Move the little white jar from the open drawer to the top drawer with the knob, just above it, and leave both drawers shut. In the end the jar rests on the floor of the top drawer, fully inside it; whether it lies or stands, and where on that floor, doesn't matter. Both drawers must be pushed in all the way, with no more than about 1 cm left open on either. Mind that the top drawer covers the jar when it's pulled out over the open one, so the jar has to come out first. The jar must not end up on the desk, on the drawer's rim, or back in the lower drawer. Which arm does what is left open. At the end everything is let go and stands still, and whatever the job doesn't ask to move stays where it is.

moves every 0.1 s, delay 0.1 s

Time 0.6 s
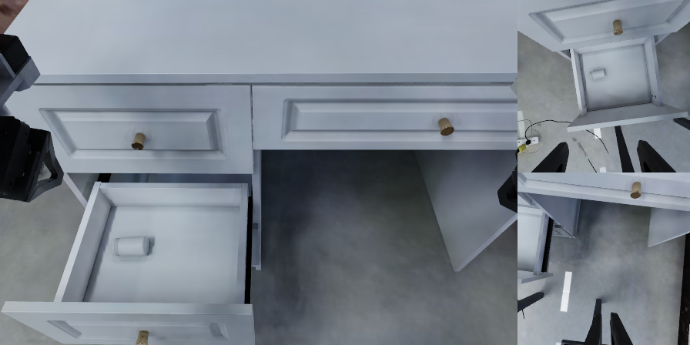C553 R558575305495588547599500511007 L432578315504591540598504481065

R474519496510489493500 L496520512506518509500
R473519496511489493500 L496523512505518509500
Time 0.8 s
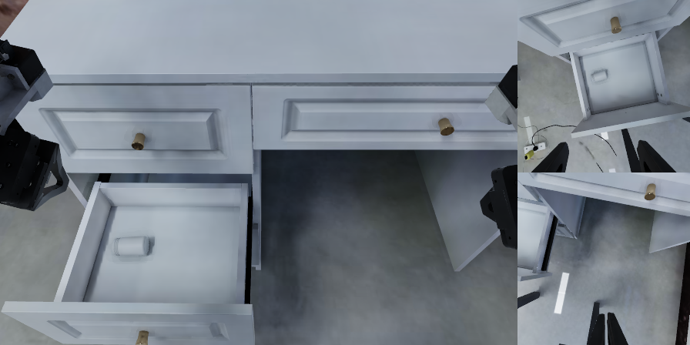C553 R553579303493587549598497518004 L432583316504591541596507474065

R473518497512489493500 L495524513505518509500
R474517498513491494500 L495524514505519509500
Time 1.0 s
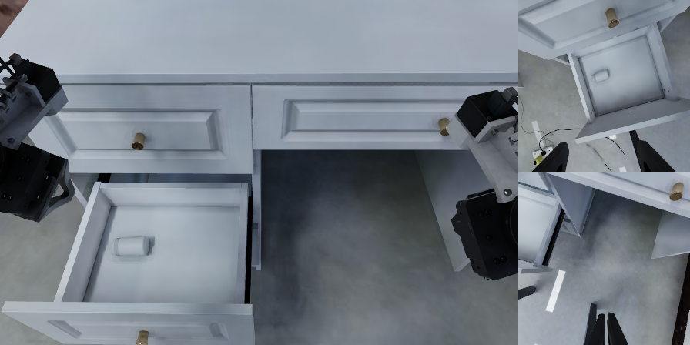C553 R547584301491586550596494528004 L431588317504592540594511466065

R474517498513491495500 L495525514505519509500
R474516499513492495500 L495527515504519509500
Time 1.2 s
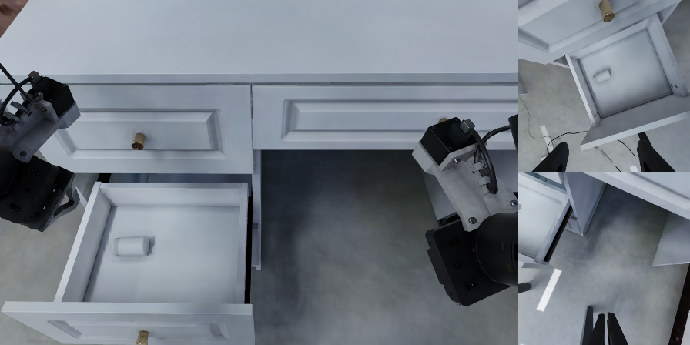C553 R542589299489585552593490536004 L431593318504592540590514459065

R474516500513492496500 L495530515503519509500
R474516500513493496500 L495531515503519509500
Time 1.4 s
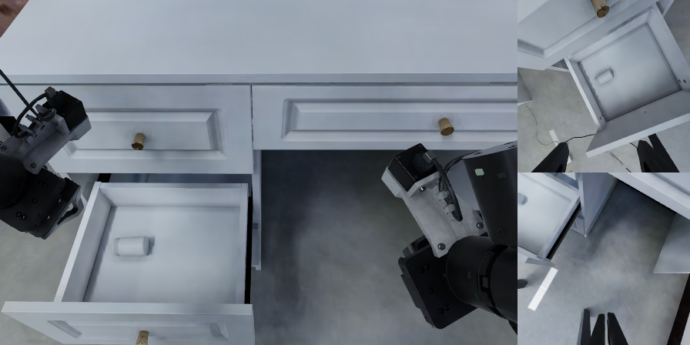C553 R536594297486583553589486544004 L430598320503591540586518452065

R474517500513493496500 L495532515502519509500
R473516501513493497500 L494532515502518509500
